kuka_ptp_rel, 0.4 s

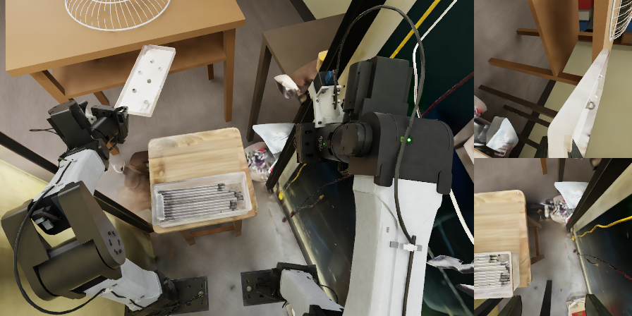R joints -12 76 98 -83 -7 -12, 273 -189 307, 49 2 -87, 2 -100 -1, 50. L joints 22 106 64 10 33 -72, 494 252 131, 86 -24 -46, 45 -9 89, 14. Camera 62 -5 732, 40 -8 -91, -9 -99 4

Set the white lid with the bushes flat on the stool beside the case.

R: GRIP(49.5)
L: PTP_REL {A1 0.87, A2 3.65, A3 3.82, A4 -11.95, A5 13.79, A6 15.52}
L: GRIP(0.0)
